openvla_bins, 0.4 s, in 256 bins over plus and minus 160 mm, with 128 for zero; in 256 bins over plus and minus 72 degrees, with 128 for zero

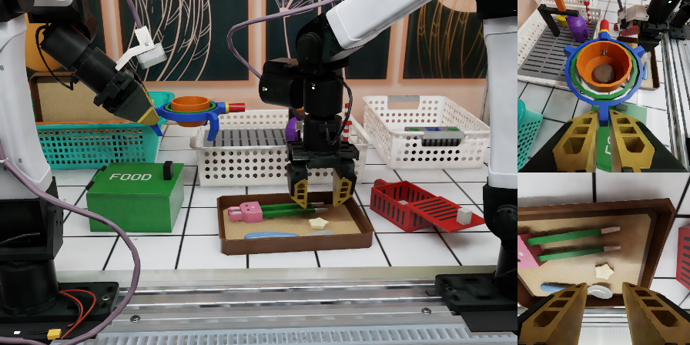R 95 43 849, 1 93 36, 100 -3 6, 43. L -174 -91 882, 70 60 40, 22 35 -91, 9. Camera 403, 0 -93 -37

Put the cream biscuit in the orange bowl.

128 136 132 128 128 127 120 128 128 128 128 128 128 0
